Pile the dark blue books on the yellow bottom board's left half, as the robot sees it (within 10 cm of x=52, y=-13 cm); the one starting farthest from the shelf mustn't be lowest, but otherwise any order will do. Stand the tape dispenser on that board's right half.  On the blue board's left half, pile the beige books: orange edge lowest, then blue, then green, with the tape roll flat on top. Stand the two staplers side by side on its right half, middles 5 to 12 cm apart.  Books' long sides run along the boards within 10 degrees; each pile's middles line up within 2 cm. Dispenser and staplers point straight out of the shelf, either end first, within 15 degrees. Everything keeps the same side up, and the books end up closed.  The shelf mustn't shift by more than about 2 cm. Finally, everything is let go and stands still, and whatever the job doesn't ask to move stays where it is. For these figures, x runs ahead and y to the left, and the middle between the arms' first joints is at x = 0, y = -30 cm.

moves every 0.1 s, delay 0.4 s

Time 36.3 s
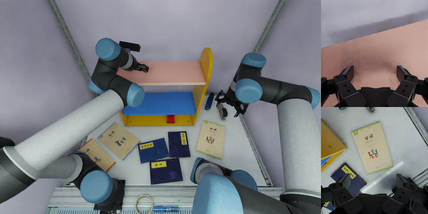C550 R578649361499600497576499435085 L466618412523574563594500466078

L500508500
L500508500
L500508500
L500508499
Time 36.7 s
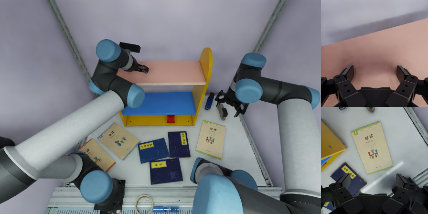C550 R578649361499600497576499435085 L466619412523574564594500466078

L500508499
L500507499
L500507499
L500507499
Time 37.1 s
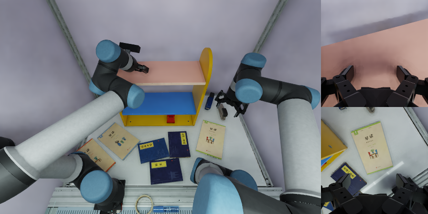C550 R578649361499600497576499435085 L466619412523573564594500466078

L500507499
L500508499
L500509499
L500510499
L500510499
L500510499
L500510499
L500510499
L500510499
L500510499
L500510499
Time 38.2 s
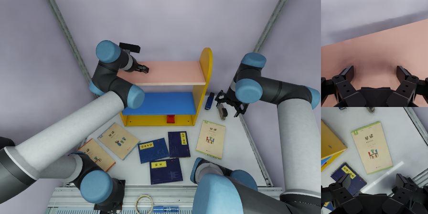C550 R578649361499600497576499435085 L466619412524573564594500466078

L500510499
R501501502 L500510499
R503504507501499500500 L500509499
R507509516503498500500 L500509499
R511516527505496500500 L500510499
R516523538507495500500 L500510499
R520531547509493500500 L500509499
R524537555511491499500 L500509499
R528543560513490499500 L500510499
R530548564514489498500 L500510499
